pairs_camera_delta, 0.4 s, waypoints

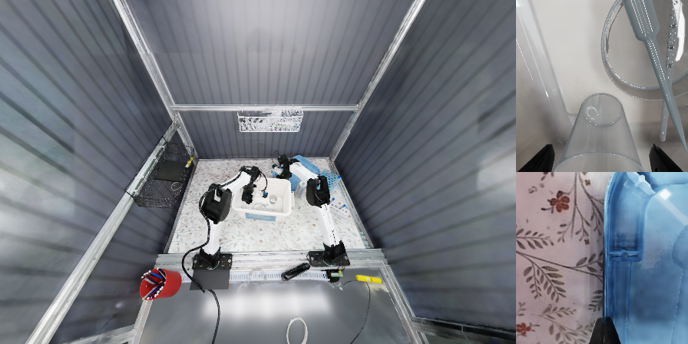R 170 70 1075, -12 48 87, 80 -47 38, 1. L -54 167 946, 1 64 77, -23 75 -62, 74. Camera 902, 0 -63 -77

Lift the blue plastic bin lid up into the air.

R: position x=+1 y=+1 z=+0 rotation rx=-0.9 ry=+0.2 rz=-0.1 grip=-1 | L: position x=+0 y=-3 z=-8 rotation rx=-0.5 ry=+0.2 rz=+0.3 grip=+1
